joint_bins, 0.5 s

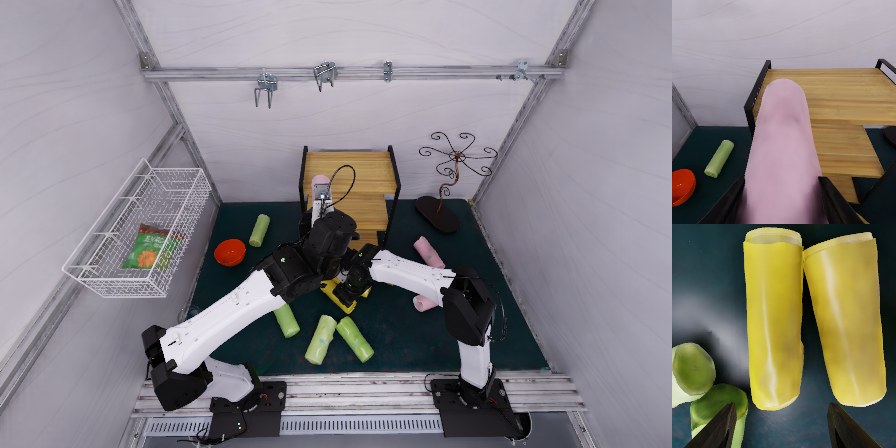R joints 51 114 91 -58 0 6, 265 18 87, 12 13 -98, 70 -72 -1, 64. L joints -55 79 89 -32 -56 -18, 316 90 418, 98 5 -21, 4 -100 -3, 45. Camera -133 60 892, 65 0 -76, -1 -100 -1

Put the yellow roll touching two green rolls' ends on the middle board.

128 128 127 128 128 128 176 128 128 127 129 128 129 0
